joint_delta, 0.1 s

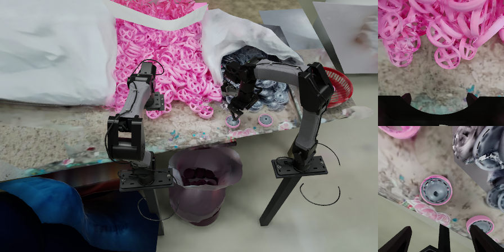R joints 40 100 77 -67 -2 -1, 233 -103 83, -5 2 -100, 65 -76 -4, 84. L joints -10 67 55 -58 -5 -10, 251 286 132, 33 4 -94, 2 -100 -4, 84. Camera -520 193 1064, 58 -6 -81, -9 -100 0

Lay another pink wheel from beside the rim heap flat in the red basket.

R530527521508524544501 L546474500474536558501
